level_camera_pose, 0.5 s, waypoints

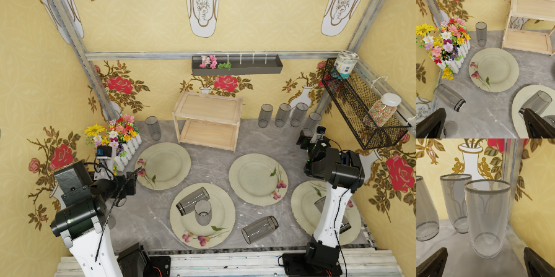R 520 814 700, 23 8 97, 97 1 -23, 90. L -280 565 325, 2 61 79, 100 -1 -2, 91. Camera 887, -1 77 64, 100 1 0
R630704425523508597597501477090 L430641331502561579600499498091

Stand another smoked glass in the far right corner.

R595694397466520592594498535091
